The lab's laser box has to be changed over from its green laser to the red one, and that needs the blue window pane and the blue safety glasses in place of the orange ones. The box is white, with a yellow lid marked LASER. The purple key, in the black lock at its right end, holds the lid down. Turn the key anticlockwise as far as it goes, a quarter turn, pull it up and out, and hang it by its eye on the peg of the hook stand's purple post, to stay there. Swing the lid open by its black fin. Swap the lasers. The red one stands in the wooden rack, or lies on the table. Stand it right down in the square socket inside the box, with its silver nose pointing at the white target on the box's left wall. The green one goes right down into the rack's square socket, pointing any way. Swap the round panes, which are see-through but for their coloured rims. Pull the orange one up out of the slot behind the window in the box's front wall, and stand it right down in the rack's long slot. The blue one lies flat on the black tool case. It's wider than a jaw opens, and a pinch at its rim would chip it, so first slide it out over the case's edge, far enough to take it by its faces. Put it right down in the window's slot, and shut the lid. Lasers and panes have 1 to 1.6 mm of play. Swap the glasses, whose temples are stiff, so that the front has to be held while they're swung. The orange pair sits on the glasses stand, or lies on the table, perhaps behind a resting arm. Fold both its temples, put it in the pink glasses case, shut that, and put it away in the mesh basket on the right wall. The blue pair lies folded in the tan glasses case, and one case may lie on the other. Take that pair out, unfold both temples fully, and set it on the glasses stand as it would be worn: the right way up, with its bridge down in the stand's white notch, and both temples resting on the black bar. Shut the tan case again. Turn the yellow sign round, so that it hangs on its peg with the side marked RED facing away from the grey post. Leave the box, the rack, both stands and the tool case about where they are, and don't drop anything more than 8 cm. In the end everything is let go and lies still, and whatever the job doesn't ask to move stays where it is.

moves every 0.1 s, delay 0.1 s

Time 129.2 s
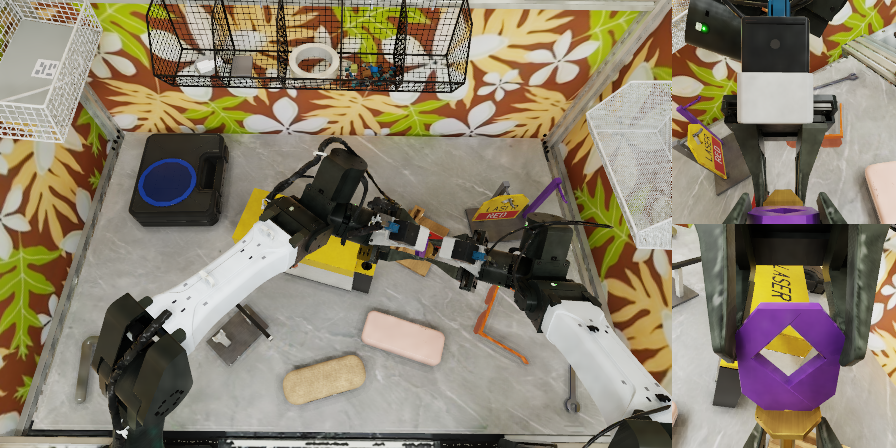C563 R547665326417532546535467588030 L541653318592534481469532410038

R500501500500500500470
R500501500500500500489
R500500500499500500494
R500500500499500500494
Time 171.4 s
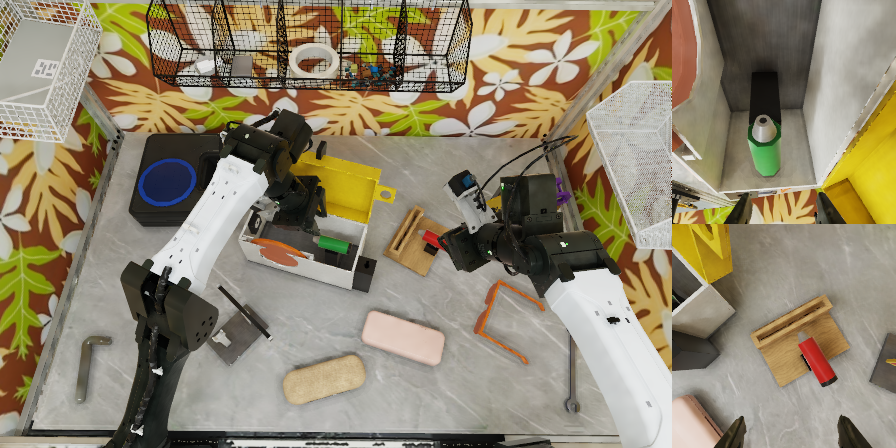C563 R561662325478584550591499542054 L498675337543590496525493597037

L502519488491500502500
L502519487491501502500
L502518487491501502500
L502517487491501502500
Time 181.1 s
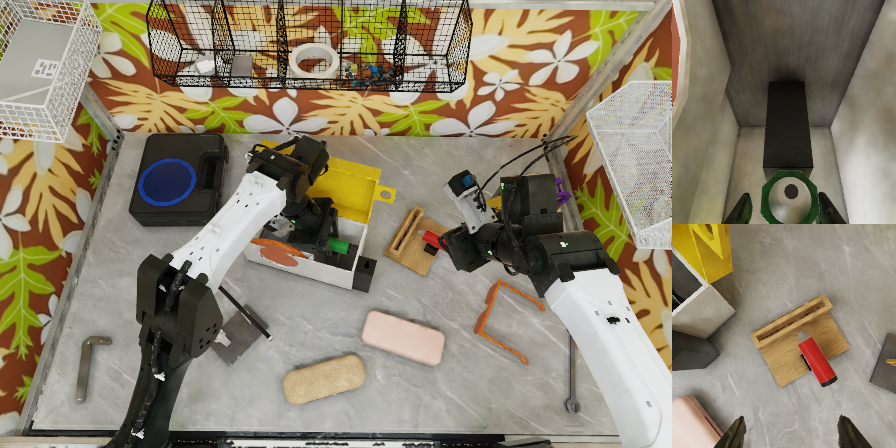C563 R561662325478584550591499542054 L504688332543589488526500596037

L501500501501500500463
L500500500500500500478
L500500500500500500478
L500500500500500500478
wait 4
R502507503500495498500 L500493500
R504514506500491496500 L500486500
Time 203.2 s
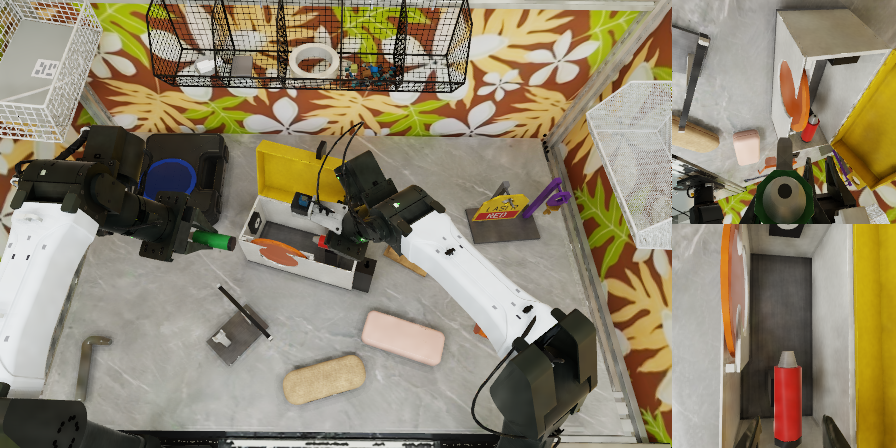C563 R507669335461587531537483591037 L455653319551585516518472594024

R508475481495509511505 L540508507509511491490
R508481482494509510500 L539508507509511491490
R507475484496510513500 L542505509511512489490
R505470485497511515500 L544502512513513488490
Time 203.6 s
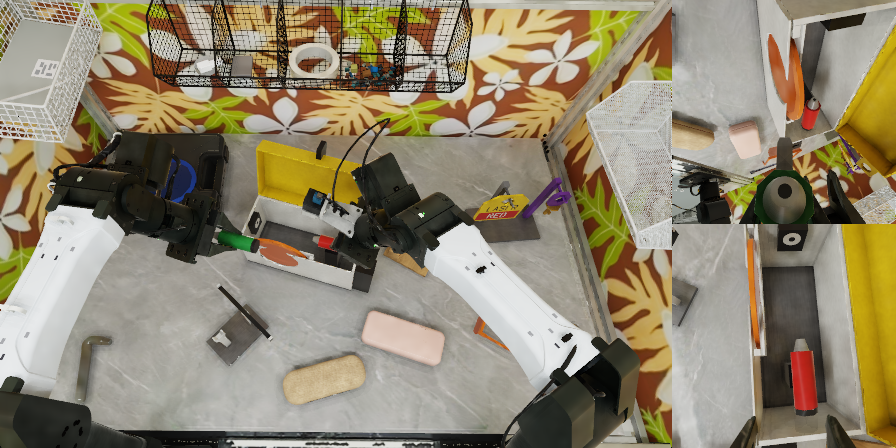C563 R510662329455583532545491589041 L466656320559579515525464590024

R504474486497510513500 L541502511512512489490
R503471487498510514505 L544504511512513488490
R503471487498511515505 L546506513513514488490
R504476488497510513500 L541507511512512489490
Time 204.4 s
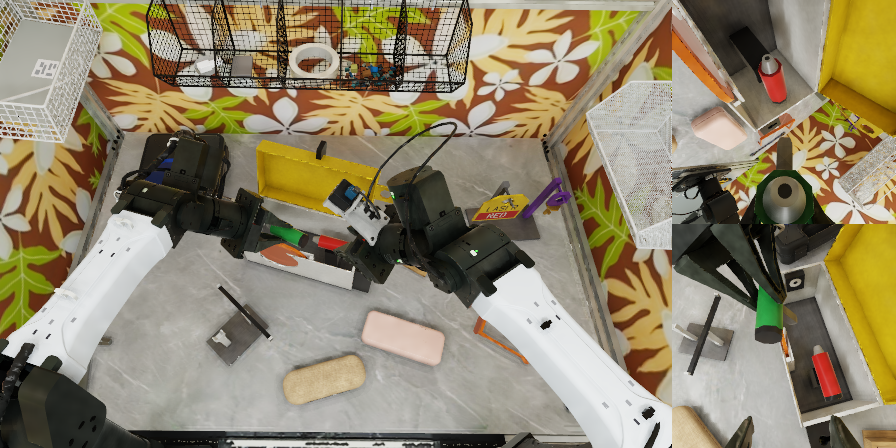C563 R512649319442572538560506580045 L485659325574566515534445577024

R485496505499507510500 L511499501504504496490
R483505507499504506500 L508499500503503497490
R484508509500503504500 L507500498502503498490
R488509509 L507501498502503498490
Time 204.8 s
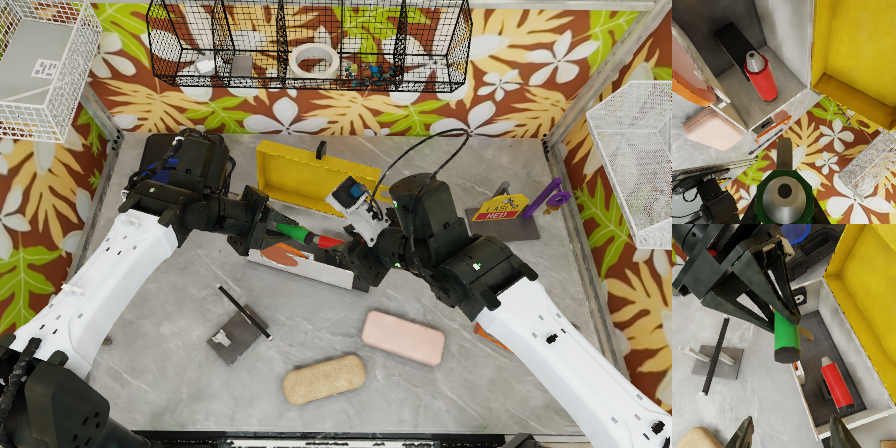C563 R509648318438567541564513576045 L487658326576564515534443575024

R490512508 L506501498502503498490
R491512507 L506501498502503498490
R491513507 L506501498502502498490
R491514507 L506501498501502498490
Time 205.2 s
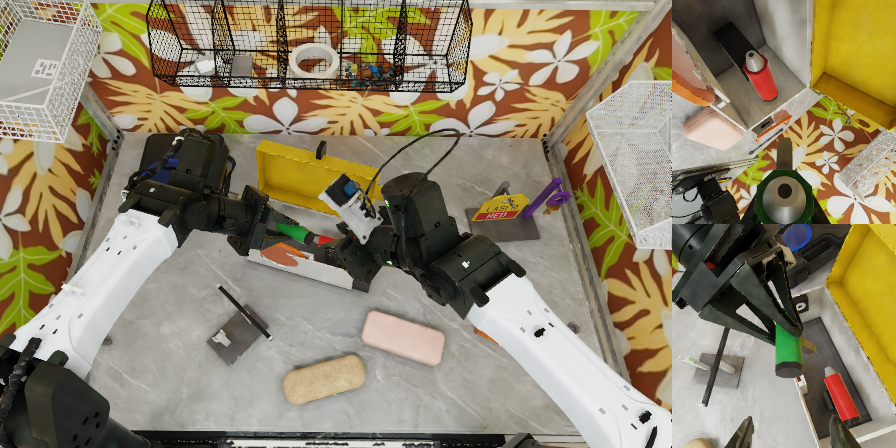C563 R507649319437565541564514576045 L487658326576564515534442574024

R492515508 L506501498501502498490
R492514508 L506501498501502498490
R494512507 L506501498501502498490
R495510505 L506501498501502498490
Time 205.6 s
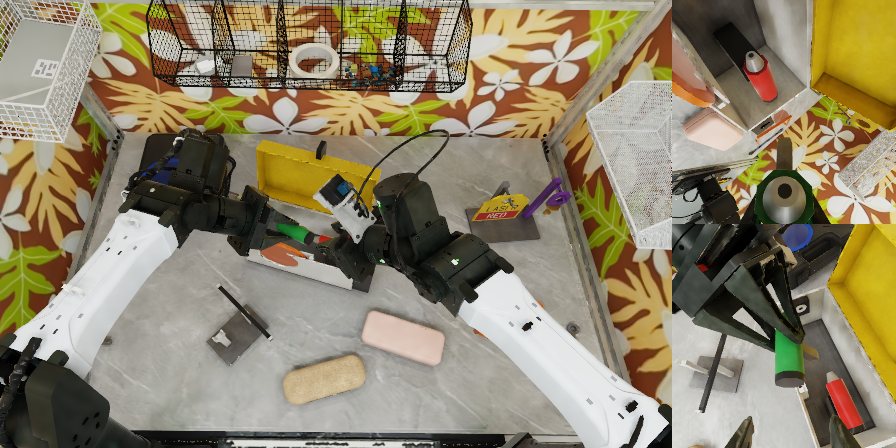C563 R504651321437566541564514576045 L487659326576564515534442574024

R497509504 L506500498501502498490
R498508504 L506501498501502498490
R498509504 L506500498
R498509503 L505501498
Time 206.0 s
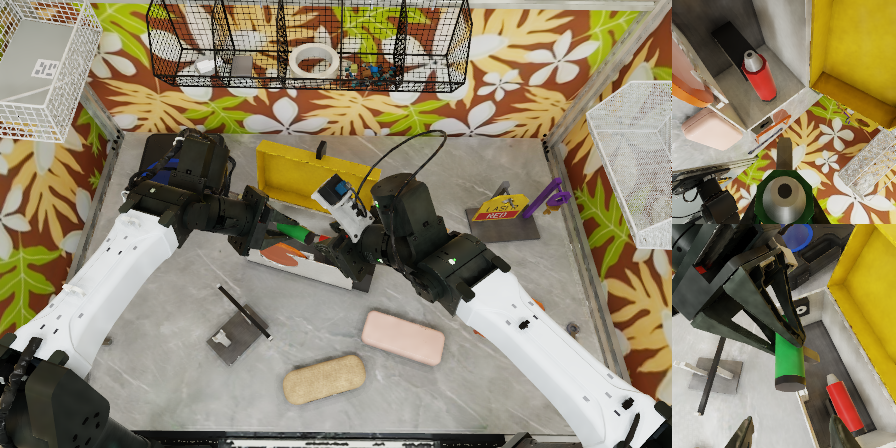C563 R504651321436565541564514576045 L487658326576563515534442574024

R498509503 L505501497
R498509503 L505501497
R498509503 L505501497
R498509503 L505500498
R498509503 L505500498
R498509503 L505500498
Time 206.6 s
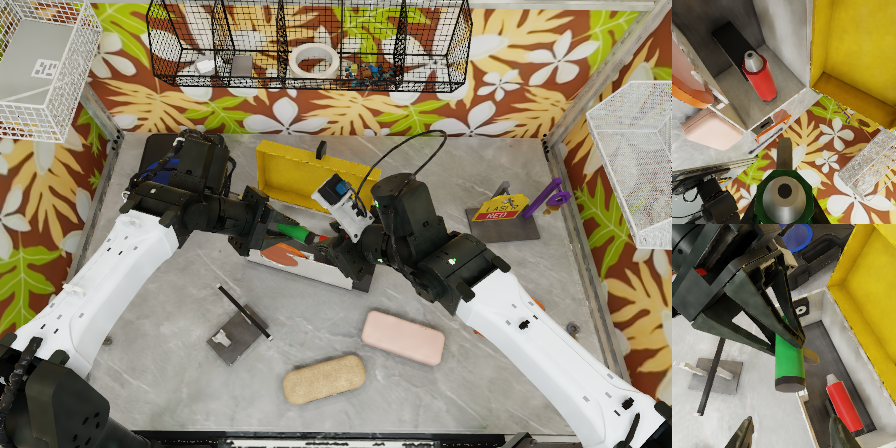C563 R504651321437565542564514576045 L487659326576563515534442574024

R499508503 L505500498
R499505502 L505500498
R500502502 L504500498
R500500501 L503500498
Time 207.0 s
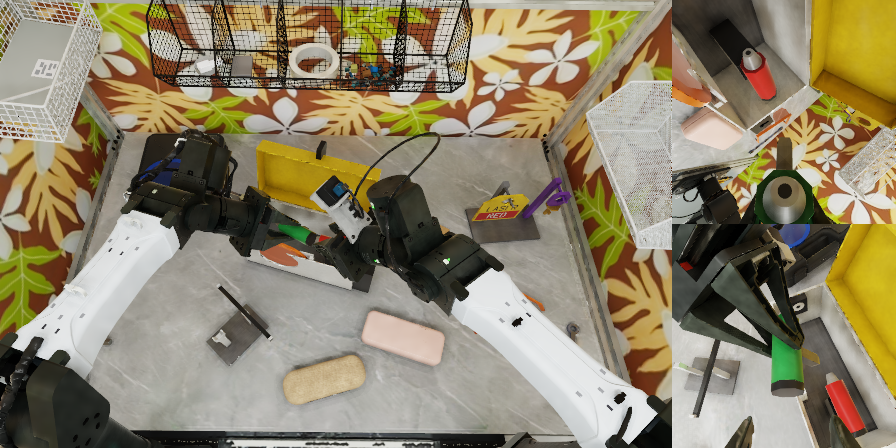C563 R504653322438566542565514575045 L488659326577563515534441573024

hold
hold
hold
hold
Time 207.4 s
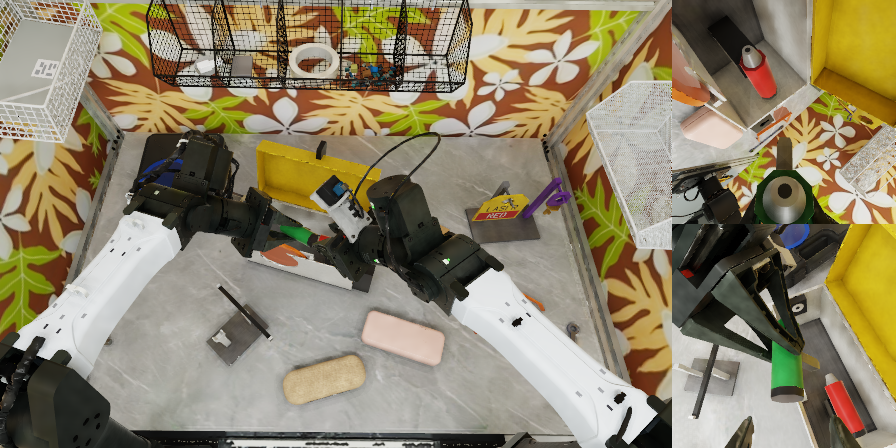C563 R504653322438566542565514575045 L489659325577562514534441573024

R495505502
R490509505500499499500
R487512506
R488512506
R489504506502499501500
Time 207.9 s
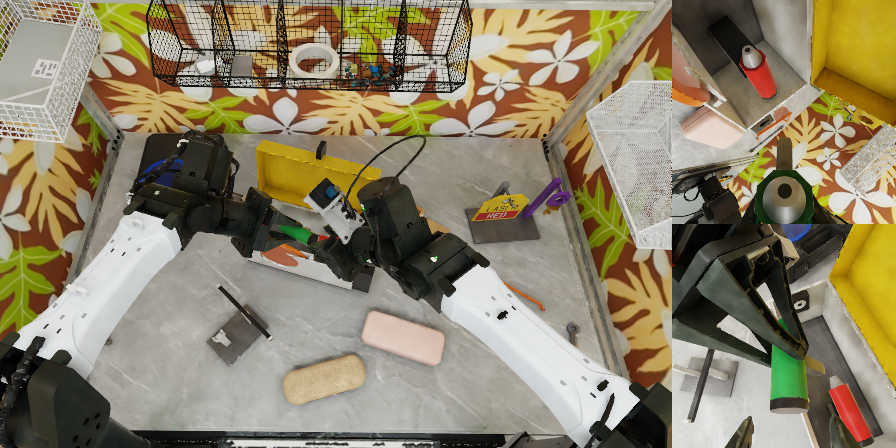C563 R501657322439568540565514575045 L489659325577562514534441573024

R492497505503499502500
R493497505503499501500
R493499505
R492502505
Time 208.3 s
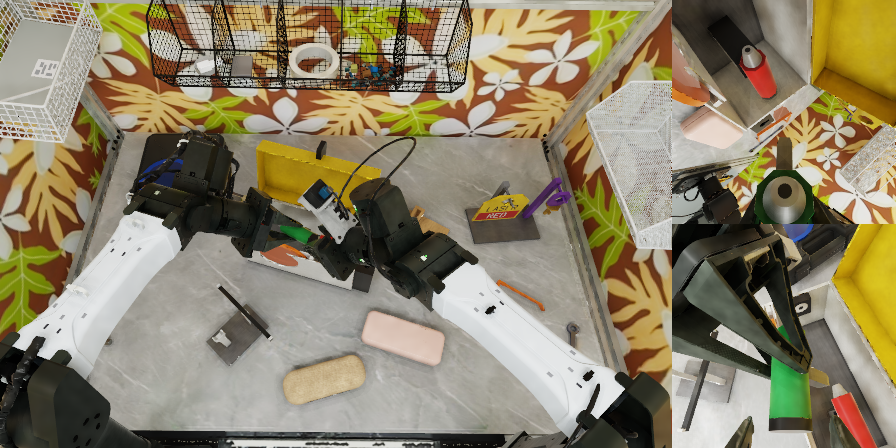C563 R499659324438567541564513576045 L489659325577562514534441573024

R492501505
R493498505
R494495505
R496494504
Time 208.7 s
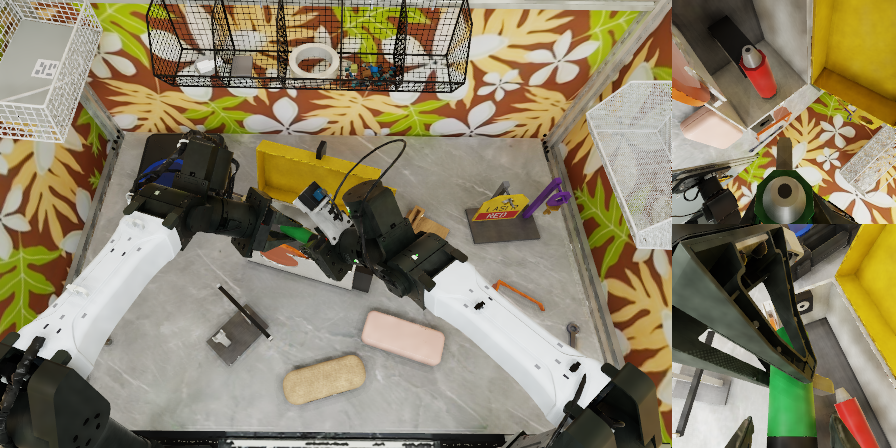C563 R497662324439568540564513576045 L489659325577562514534441573024

R497493503
R497492503
R497493503
R497493503
R498492503
R498493502
R498493502
R498492502
R498493502
R498493502
R498493502
R498493502
R497493502
R497493502
R498493502
R498493503
R498493503
R498493503
R498494502
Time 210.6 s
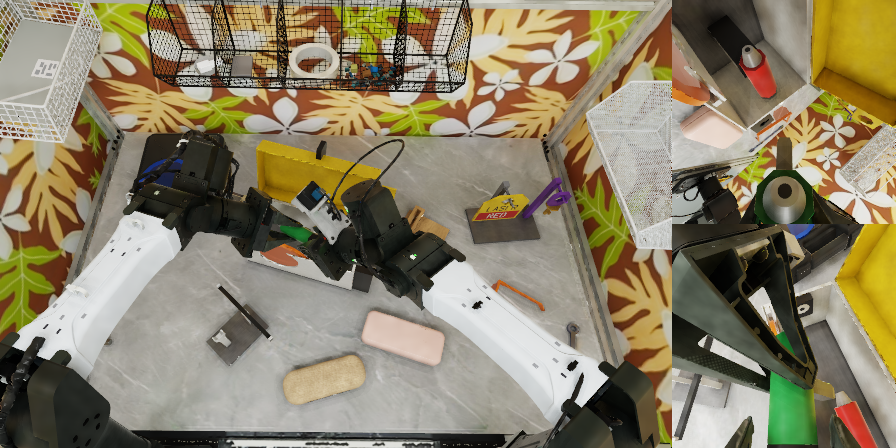C563 R497661325438567541564513576045 L489659325577562514534441573024

R498494502
R499495502
R499497501
R499497501
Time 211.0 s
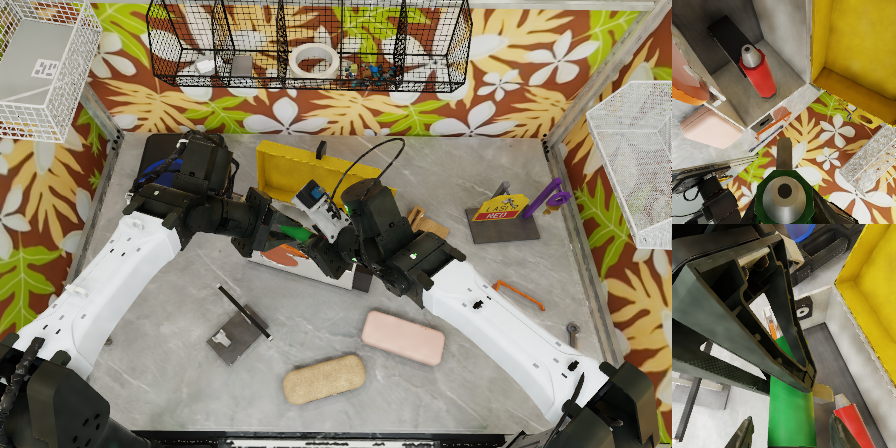C563 R497661325438567541564513576045 L489659325577562514534441573024

R499497501
R499497501
R499497501
R499497501
R500498501
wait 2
R500500500500499500460
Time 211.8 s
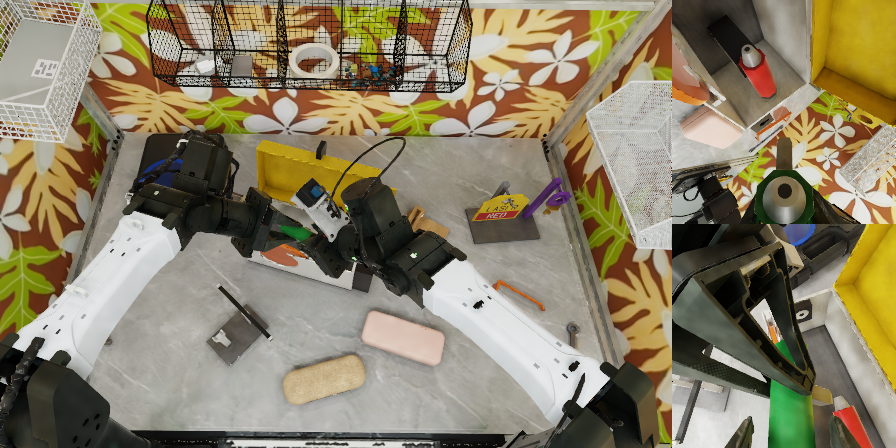C563 R496660325438566541564512576045 L489659325577562514534441573024

R500500500500499500460
R500500500500499500476
R500500500500499500478
R500500500500500500478
R500500500500500500478
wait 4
R510500496500504502490 L500500500500500500516
R520500491500508504490 L500500500500500500516
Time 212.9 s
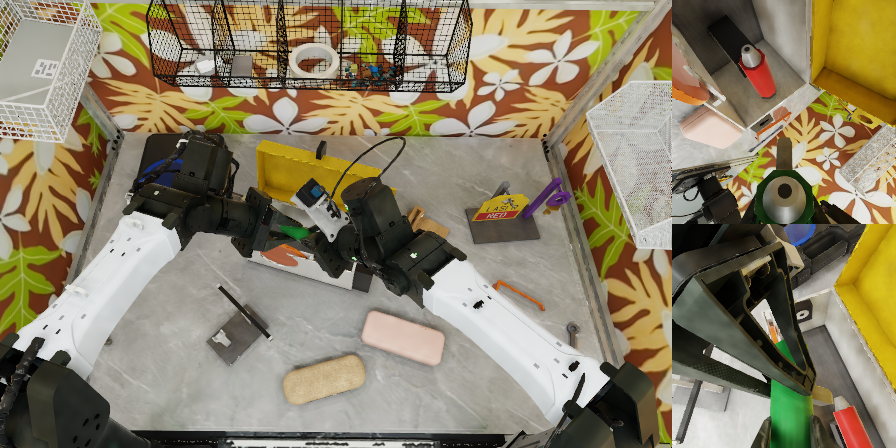C563 R496660325438566541564512576024 L489659325577562514534441573024

R533500484500513507490 L494496499500500500514
R541491481501517510490 L489492499
R536484485503516511490 L487490499
R535478491505518513490 L479487498502501502500
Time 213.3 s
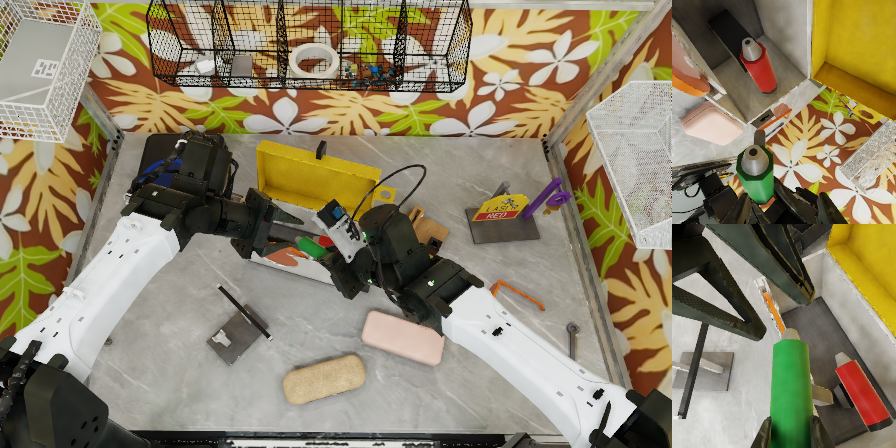C563 R505666317441568544571517569024 L488658324578562513534441573038

R536479493506520514490 L472483498504502504500
R532484493505518512490 L473484498504502504500
R535486494505520513490 L474490494508505508500
R537486497505522514490 L475498491511508512500
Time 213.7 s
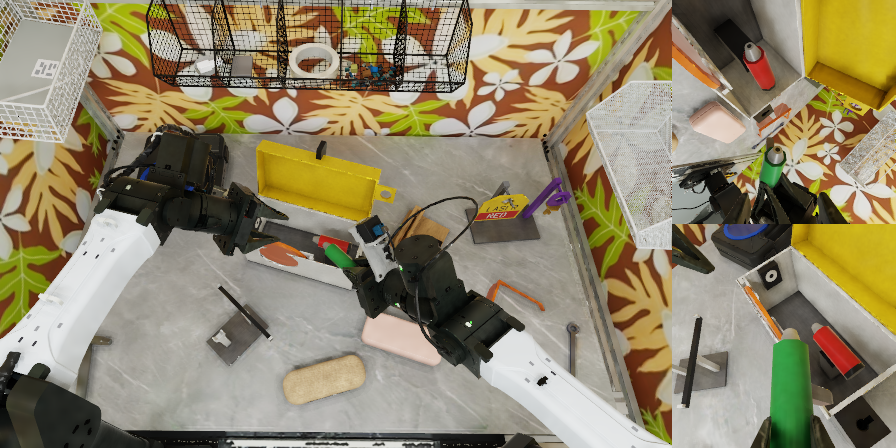C563 R515664311444562555579522557024 L482653324577562515536439570038

R543491497504525515490 L473502491513510516500
R545491499504526515490 L470504493516510518500
R542492503505527516490 L468504495517510519500
R541494505505527516490 L467504495518510520500
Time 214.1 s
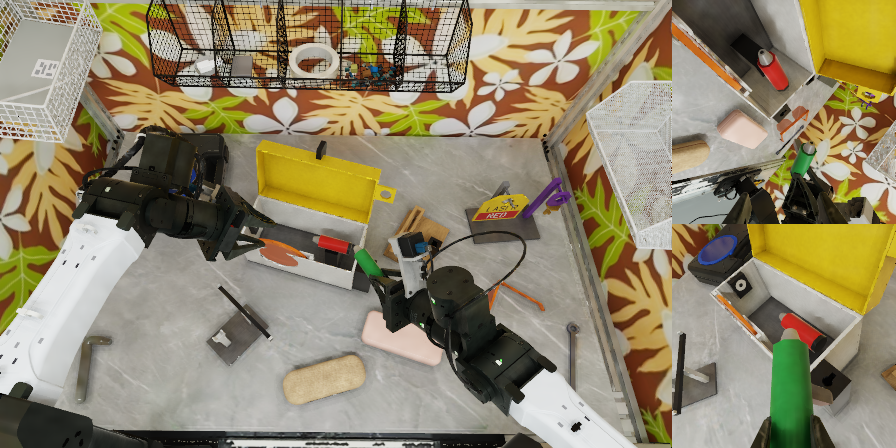C563 R527666306451556567587530539024 L476652321572568517549434558038

R539496509505527516490 L471506495515508518500
R539496512505527516490 L475510496511507516500
R537497516506528516490 L481513498505504512500
R536498518506528516490 L485514500501502509500
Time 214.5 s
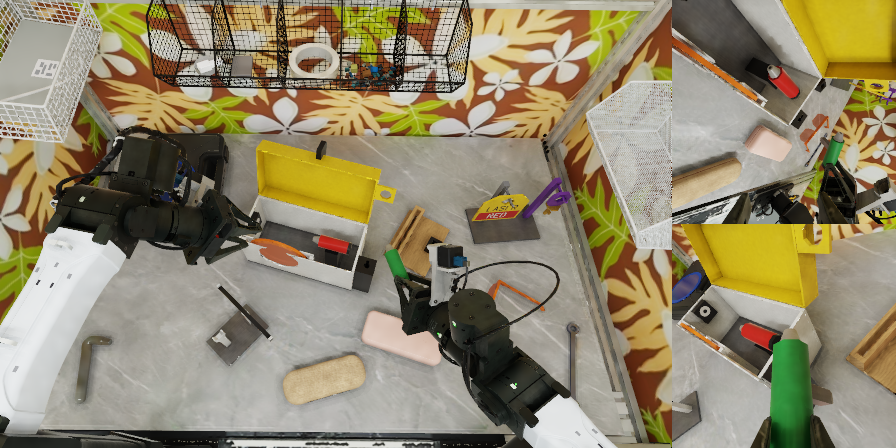C563 R537670305463551577590540517024 L470650319565572523561432541038

R534500521506528516490 L487513501499500507500
R533500523507528516490 L489512501499499505500
R531503527507528515490 L489511502498499505500
R530504528507528515490 L490510502498498505500
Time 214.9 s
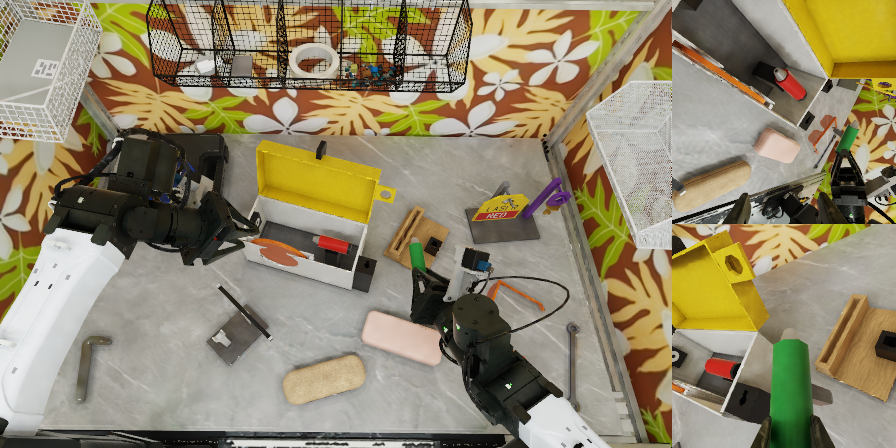C563 R544675310480548585586550492024 L469652318563574522564433539038

R528505533507528516490 L490509503499498504500
R527504536508528516490 L491508503499498504500
R525505539508528516490 L491508503499498504500
R522500539510527515490 L491508503499498504500
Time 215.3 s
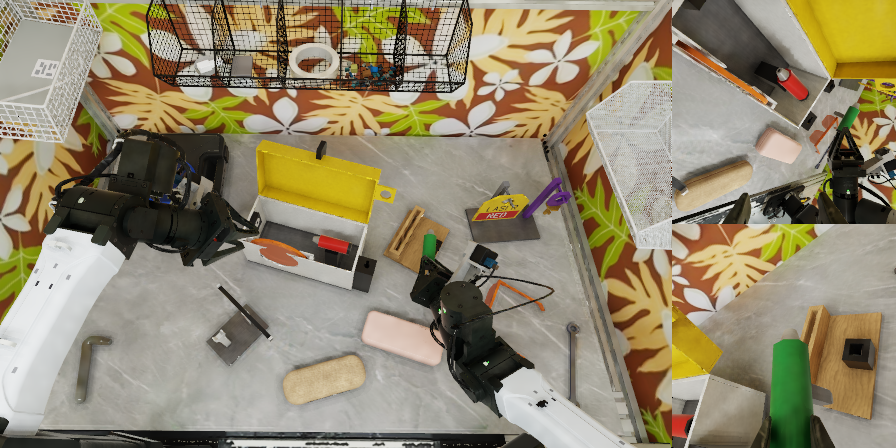C563 R549685318497550587576557470024 L469652318563574523564434539038

R517487533512521513490 L491508503499498504500
R514484529513518512490 L491508503499499504500
R514486524512516511490 L491508503499499504500
R513493521509515509490 L492508502499499503500
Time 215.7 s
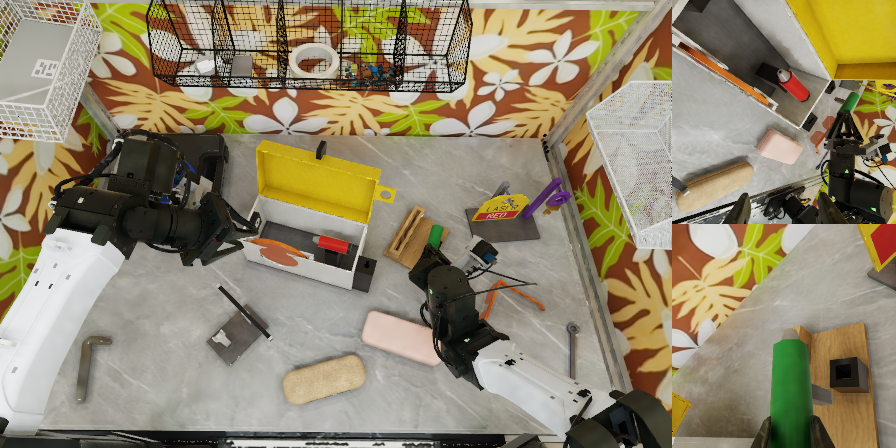C563 R551688326507547588566564461024 L468652319563574523564434539038

R512495517508513507490 L493507501498499503500
R511490512508510505490 L494507501498499503500
R510490509508508504490 L494507501498499503500
R509491506507506503490 L494507501498499503500
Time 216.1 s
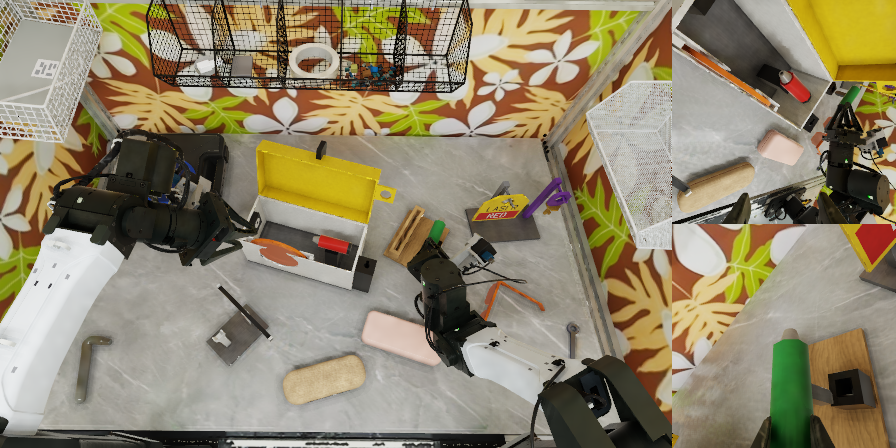C563 R551691330512546588560567457024 L468652319562575523565434539038

R508494505506505503490 L494507501498499503500
R508497504505504502490 L494507501498499503500
R508498503505504502490 L495507501498499503500
R508500502505504501490 L495507502498499503500
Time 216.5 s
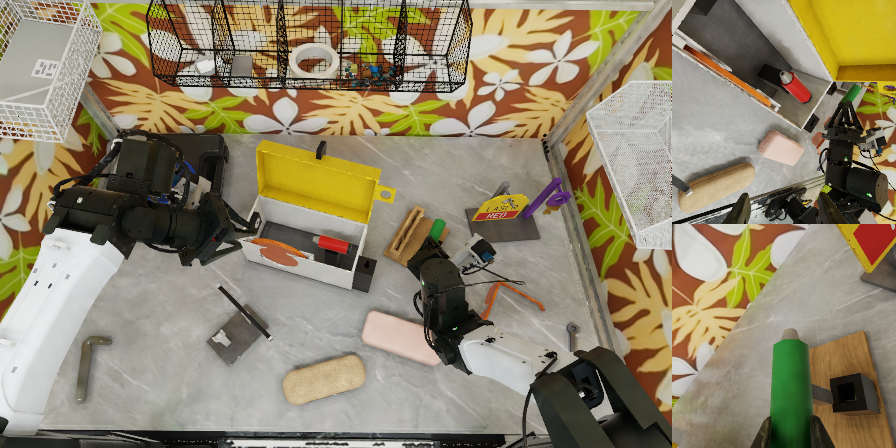C563 R551692331512544589558569457024 L468652319562575523565435539038

R508498501504504501490 L495506502
R508497500504504501490 L496505502
R509495499504504501490 L496505502
R509495498503504501490 L497505502
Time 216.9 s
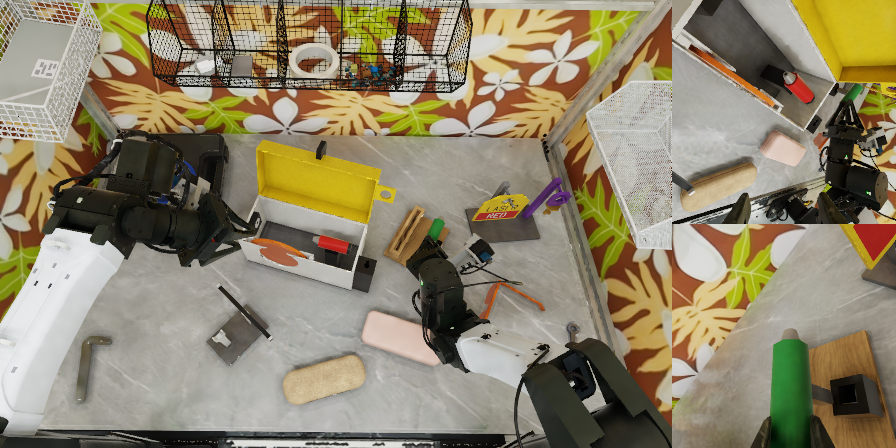C563 R551693332512543589558570458024 L468653318561576523565435540038

R509496498503504500490 L497505503
R509497498503504500490 L497505503
R509497498503504500490 L497505502
R509497497502504500490 L497505502
R509497497502504500490 L497505502
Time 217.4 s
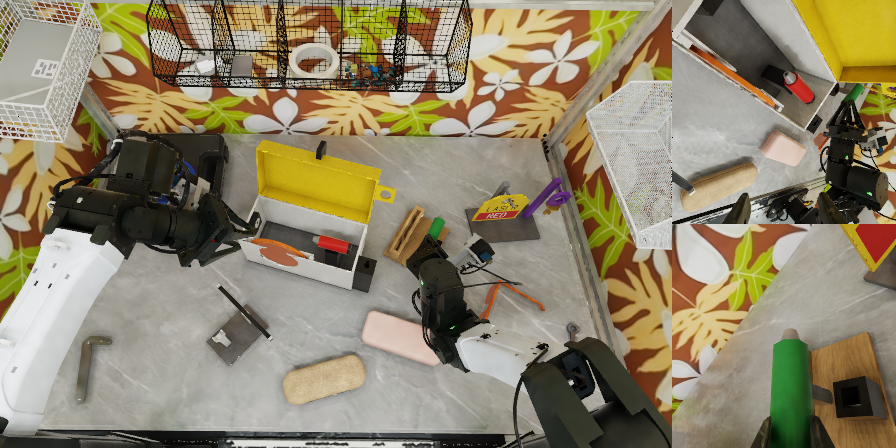C563 R551693332512543590557571459024 L467653318561576523565435540038

R509497497502503500490 L497504502
R509497497502503500490 L497505502
R508497497502503500490 L497504502
R508497497502503500490 L497504503
R509497497502503500490 L497504502
R509497497502503500490 L498504503
R509497497502503500490 L498504502
R509497497502503500490 L498504502
R508497497502503500490 L498504502
R507496498502503500490 L498504502
R505494499502502500490 L498504502
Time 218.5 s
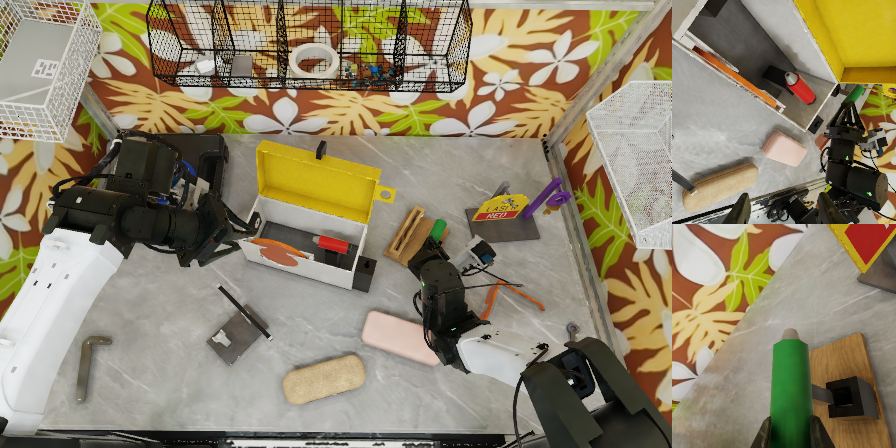C563 R552694332514543589557570458024 L467653318561576523566436540038

R504494500503502500490 L498504502
R504494500503502500490 L499503502
R504494500502502500490 L500502502
R503495499 L500502502
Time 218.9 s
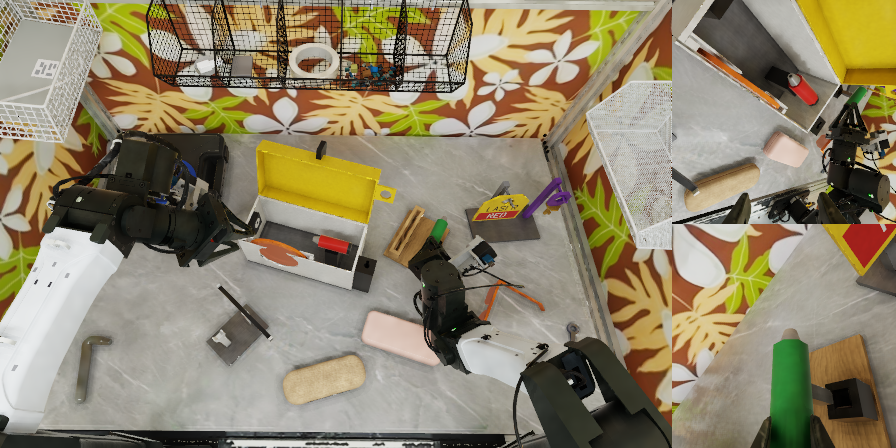C563 R552693332514542590557571458024 L467654318560577523566436540038

R503495499 L500501502
R503495500 L500501502
R503496499 L500501502
R503495499 L501501502
R503496499 L501501502
R503496499 L501501502
R503496499
R503495499 L501501502
R503496499
R502496499
R502496499 L500498501
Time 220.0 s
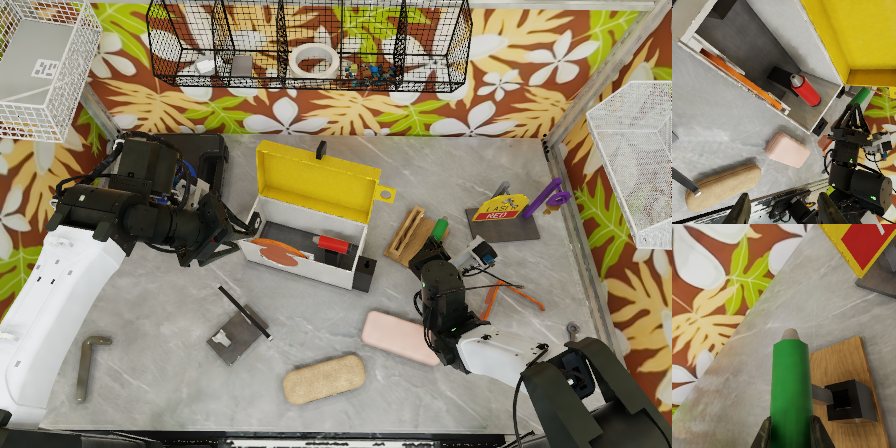C563 R552693332515542590557571458024 L467654319560577522566437541038

R502496499 L500497501
R502496499 L500498501
R502496499
R502496499
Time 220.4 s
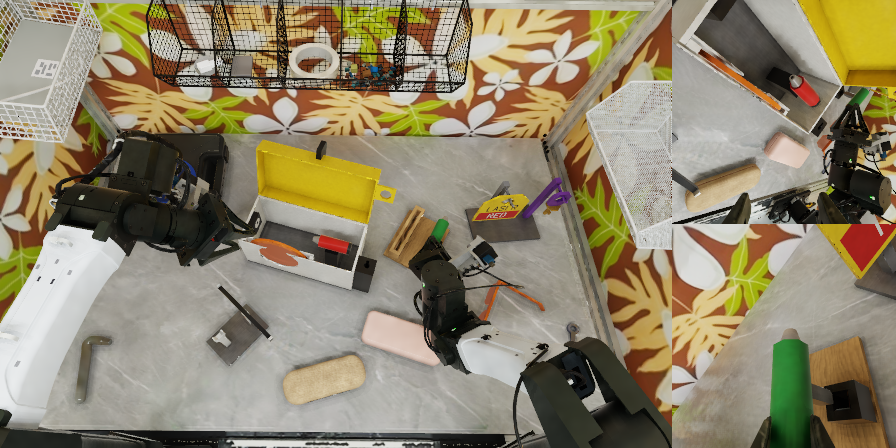C563 R553693332515542590557571457024 L467654319560577522566437541038

R501496500
R501498500
hold
hold
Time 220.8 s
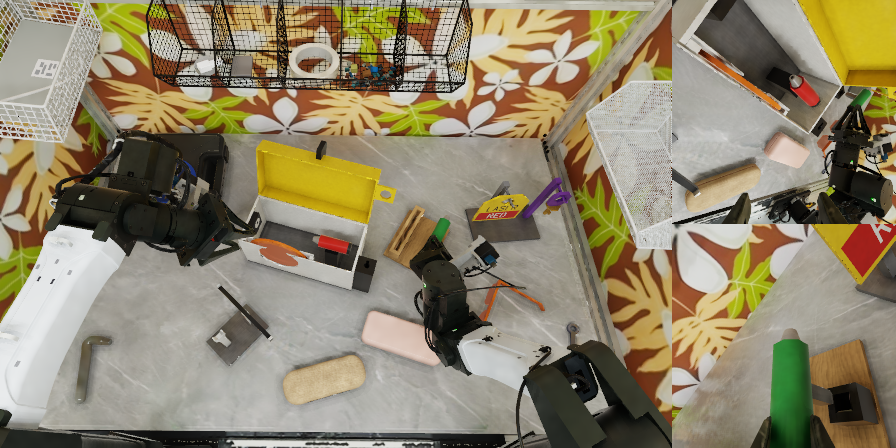C563 R553692332515541590556571458024 L467654319560577522566437541038

hold
R501502500
R501503499500500501490
R502505499
R501505499500500502490
R500504500
R499505501501500503490
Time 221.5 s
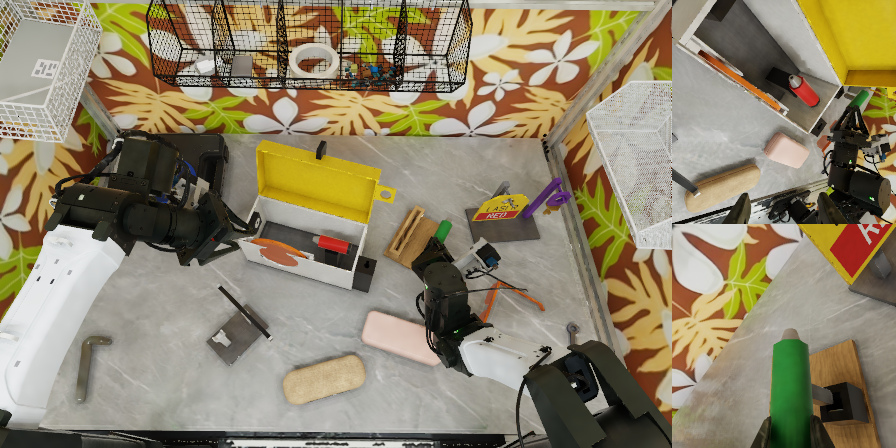C563 R554693331516542590556571457024 L467654319560577522566437541038

R499505501
R499505501
R498506501
R498506501
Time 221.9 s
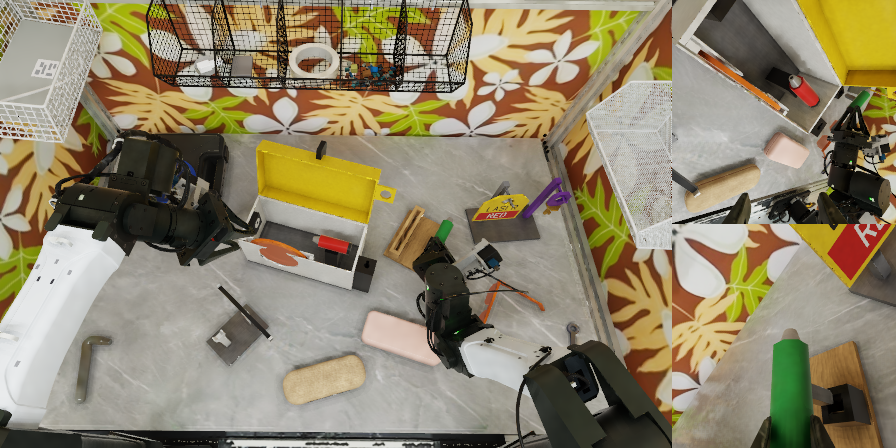C563 R554693331516540590554573458024 L467654319560577522566437540038

R498507501
R498507501
R498507501
R497507501
R497507501
R497506500
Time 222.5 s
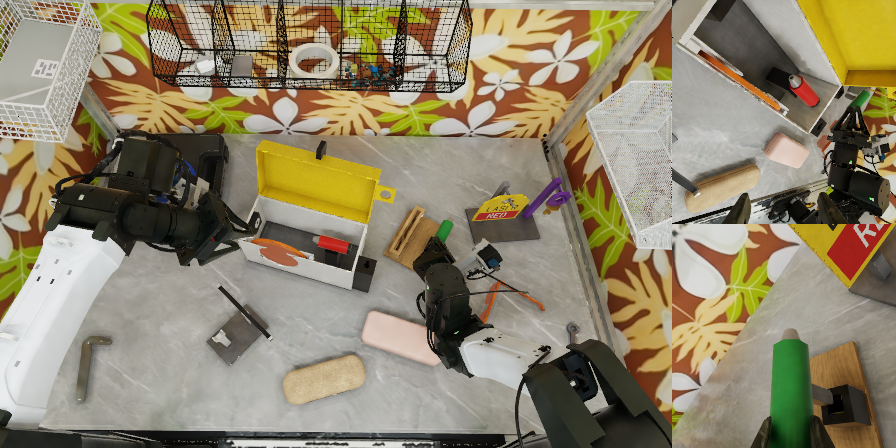C563 R554693331516540590554573458024 L467654319560577522566437540038

R497504500
R498504500
R498504500
R497504500
R497504501
R497504501
R497504501
R497504501
R497504501
R497503501
R498501501
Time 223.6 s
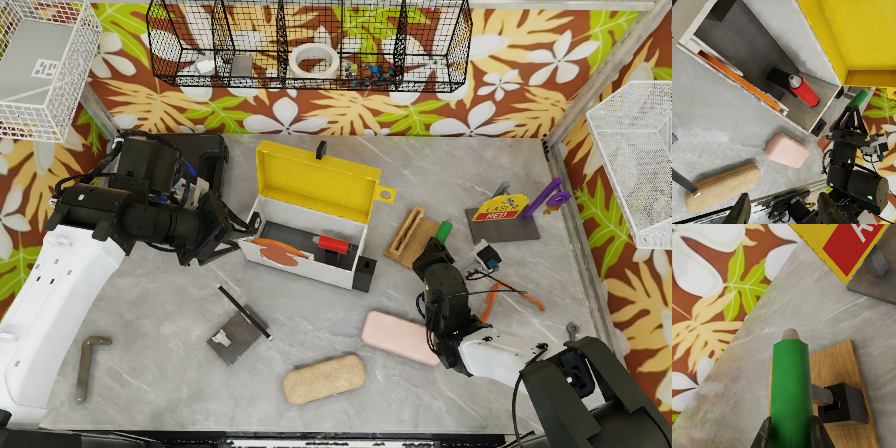C563 R554694331516541590554572457024 L467654319560577522566437541038

R498500501
hold
hold
R499502500
R499505500
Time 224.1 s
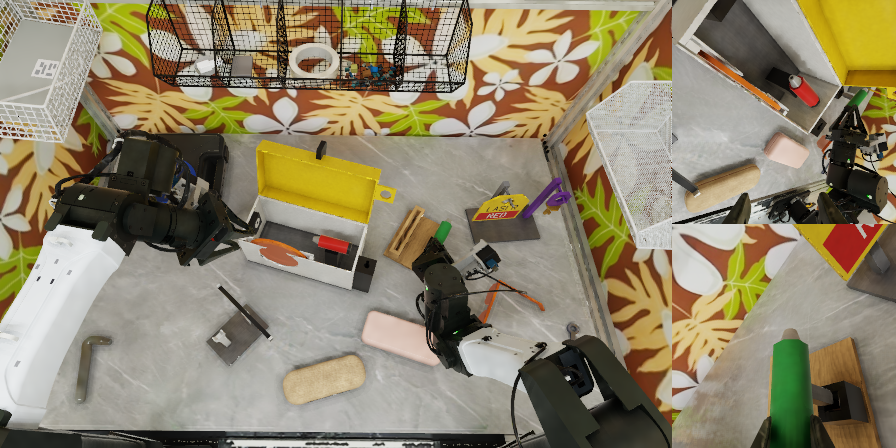C563 R554694331515541590554573458024 L467654319560577522566437541038

R499507500
R499508500
R500508499
R500508499
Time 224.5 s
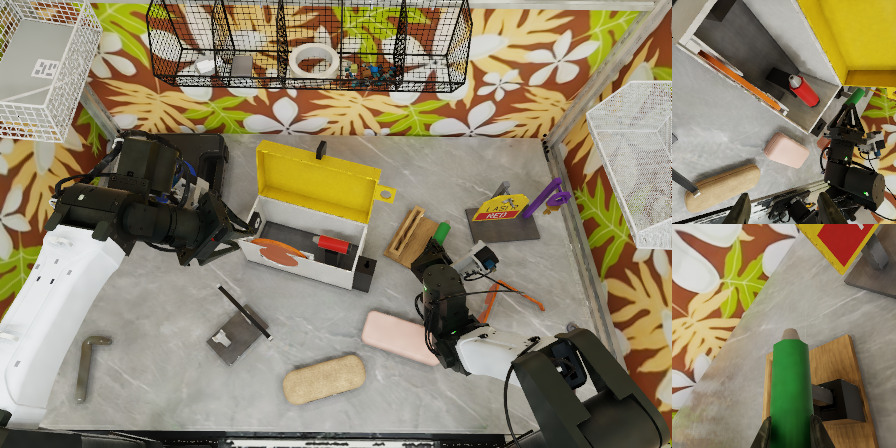C563 R554696331515541590554572457024 L467654319560577522566437541038

R500509499
R500507499
R500505499
hold
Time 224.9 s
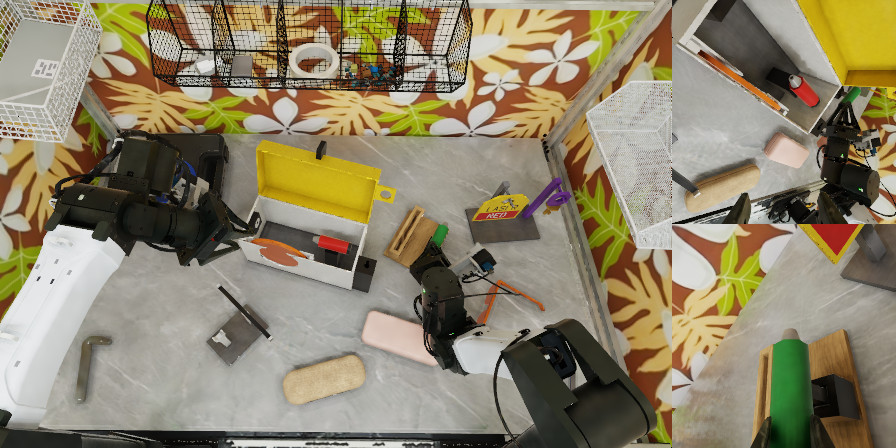C563 R554699331515541590554573458024 L467654319560577522566437541038

hold
hold
hold
hold
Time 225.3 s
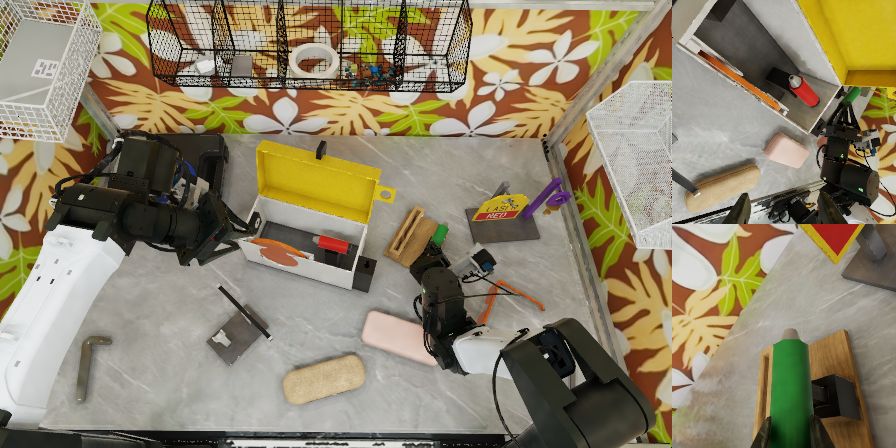C563 R554699331515541590554573458024 L467654319560577522566437541038

R501504499
R501506500
R501509500
R500509500
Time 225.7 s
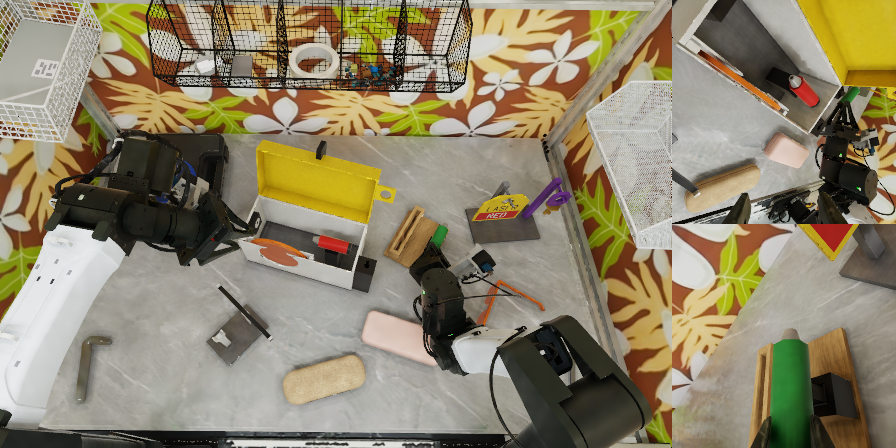C563 R554700331515541590554573458024 L467654319560577522566437541038

R500507500
R501503500
R501502499
R501502499
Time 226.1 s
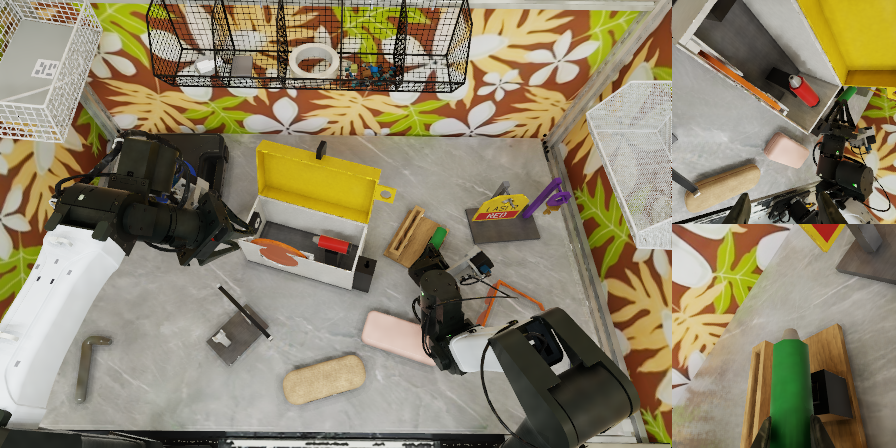C563 R553702331515541590554573458024 L467654319560577522566437541038

R501502499
R501502499
R501502499
R501502499
R501502499
R501502499
R501502499
R501502499
R501502499
R501502499
R500501500
hold
R500500500500500500490
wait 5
R500500500500500500515 L493502504503500504500
R500500500500500500515 L486505509505501508500
